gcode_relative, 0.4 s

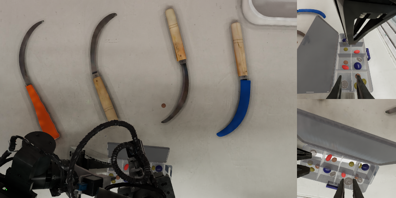R 144 -14 53, 22 4 -98, 27 -96 2, 12. L 156 63 33, -6 -88 -47, -100 8 -3, 24. Camera 277 0 676, 7 -3 -100, 0 -100 4

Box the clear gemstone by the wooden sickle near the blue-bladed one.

T1 G91 G1 X-0.7 Y0.0 Z-6.2 A-0.1 B-0.2 C-0.7 S6.0
T2 G91 G1 X0.0 Y0.0 Z0.0 A0.0 B0.0 C0.0 S23.9
